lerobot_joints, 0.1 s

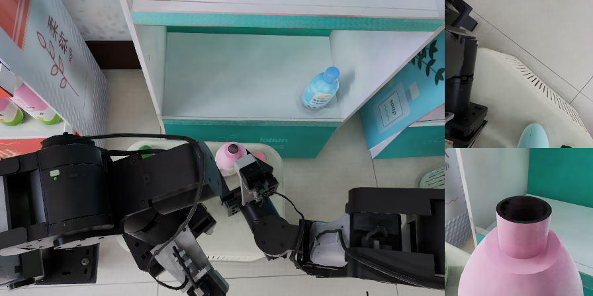R joints 81 105 12 79 55 10, 178 -45 89, 89 42 -15, 43 -90 3, 60. L joints -75 77 75 -67 19 64, 25 24 210, -22 -40 -89, -63 76 -18, 52. Camera 5 9 703, 31 -6 -95, -2 -100 5
{"right_j1.pos": 81.0, "right_j2.pos": 104.6, "right_j3.pos": 12.2, "right_j4.pos": 78.7, "right_j5.pos": 54.9, "right_j6.pos": 10.0, "right_grip.pos": 66, "left_j1.pos": -75.4, "left_j2.pos": 77.4, "left_j3.pos": 75.0, "left_j4.pos": -66.7, "left_j5.pos": 19.1, "left_j6.pos": 64.0, "left_grip.pos": 56}

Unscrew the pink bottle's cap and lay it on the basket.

{"right_j1.pos": 80.9, "right_j2.pos": 104.7, "right_j3.pos": 12.1, "right_j4.pos": 78.9, "right_j5.pos": 54.7, "right_j6.pos": 10.2, "right_grip.pos": 90, "left_j1.pos": -75.4, "left_j2.pos": 77.4, "left_j3.pos": 75.0, "left_j4.pos": -66.7, "left_j5.pos": 19.1, "left_j6.pos": 64.0, "left_grip.pos": 57}
